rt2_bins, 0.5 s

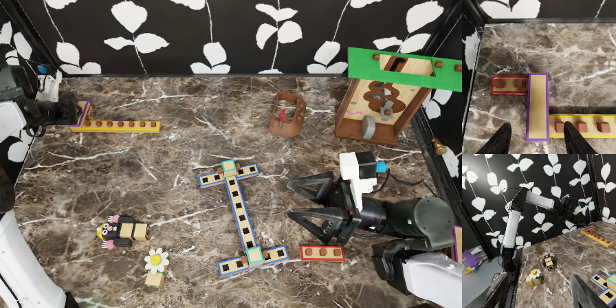R 203 -99 244, 16 98 14, 93 -10 -37, 65. L 537 461 77, 67 -1 -74, -1 -100 0, 56. Camera 1 5 712, 53 1 -85, 0 -100 -1

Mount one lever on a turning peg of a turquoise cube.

0 128 128 128 128 128 128 74 138 129 107 127 127 128 97
